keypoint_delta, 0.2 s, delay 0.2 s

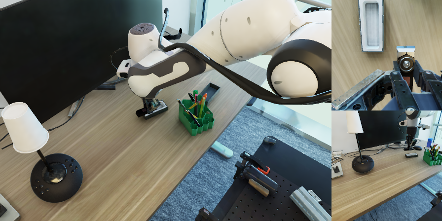R -64 734 654, 0 100 2, 52 2 -85, 25. Camera 842, 0 75 66, 100 0 0

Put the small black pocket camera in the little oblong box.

R492505527514500473488498515
